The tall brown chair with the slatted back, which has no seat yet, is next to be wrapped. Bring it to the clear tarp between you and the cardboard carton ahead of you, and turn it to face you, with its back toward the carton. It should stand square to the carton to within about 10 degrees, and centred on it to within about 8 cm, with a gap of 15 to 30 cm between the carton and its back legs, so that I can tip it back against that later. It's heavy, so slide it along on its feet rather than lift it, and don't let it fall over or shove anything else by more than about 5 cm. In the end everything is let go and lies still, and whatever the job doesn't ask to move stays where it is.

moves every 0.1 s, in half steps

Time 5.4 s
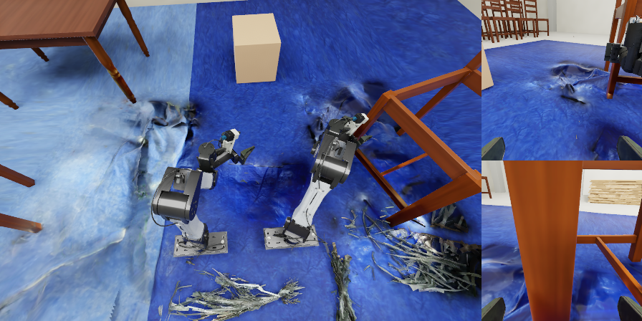C561 R629679388594501534534499406093 L503674370579501561561499421092

R536504531498490500500
R526502527498490500500
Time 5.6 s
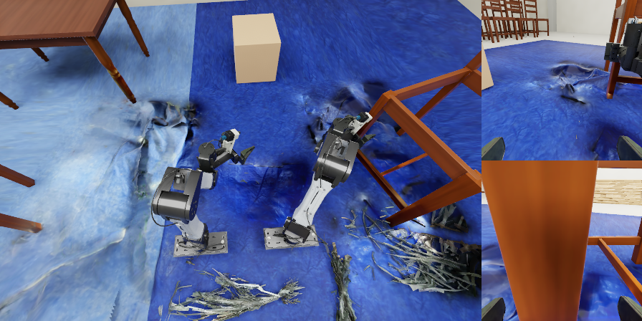C561 R633679389594501535535499406093 L503674370579501561561499421092

R511498522498492500500
R501494516498492500500
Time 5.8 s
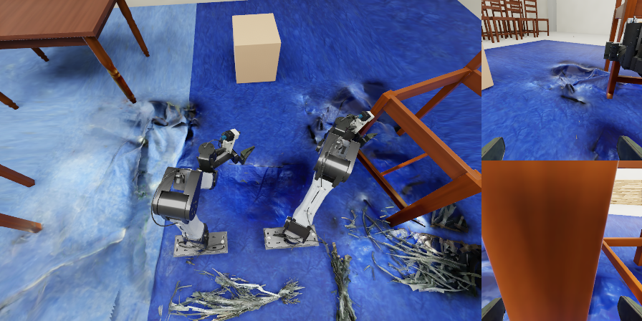C561 R634679390594502535535498406093 L503674370579501561561499421092

R496496511498494500460
R496496509500494500460
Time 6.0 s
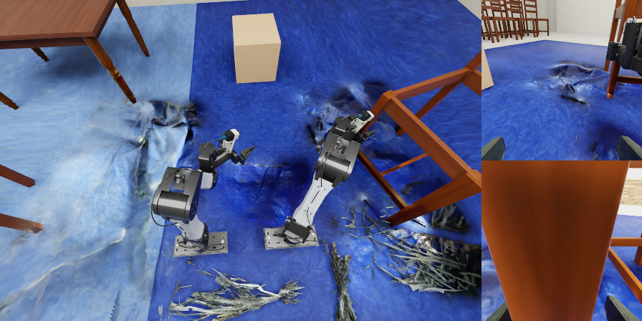C561 R634679391593502535536498407063 L503674370579501561561499421092

R496496509500494500460
R496496509500494500460
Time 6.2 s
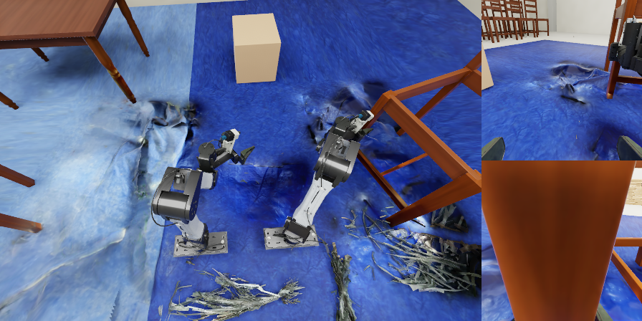C561 R634679392593502538538498407036 L503674370579501561561499421092

R495496507500494500460
R499496496500502500472
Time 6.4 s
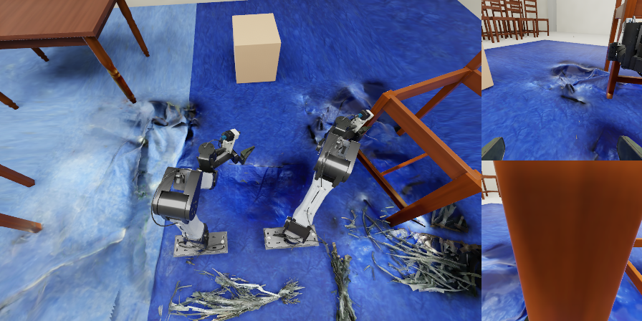C561 R634679392592502539539499408029 L503674370579501561561499421092

R499496496498502498472
R499496496498502498472
R486492493
R471486490
R464484485
